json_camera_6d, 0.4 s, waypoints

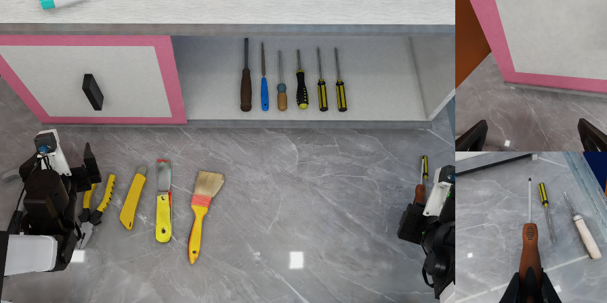R 371 119 813, 19 -20 96, 95 29 -13, 23. L -342 2 876, -21 -69 69, 98 -15 15, 96. Camera 879, -1 -42 -91
{"right": {"position": [0.371, 0.119, 0.813], "rotation": [0.253, -0.936, -0.244, 0.948, 0.290, -0.130], "gripper": 0.023}, "left": {"position": [-0.342, 0.002, 0.876], "rotation": [-0.005, -0.707, -0.707, 0.977, -0.152, 0.146], "gripper": 0.096}}

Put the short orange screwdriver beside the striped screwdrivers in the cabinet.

{"right": {"position": [0.374, 0.114, 0.806], "rotation": [0.263, -0.929, -0.260, 0.942, 0.306, -0.140], "gripper": 0.006}, "left": {"position": [-0.342, 0.002, 0.876], "rotation": [-0.004, -0.707, -0.708, 0.977, -0.152, 0.146], "gripper": 0.096}}
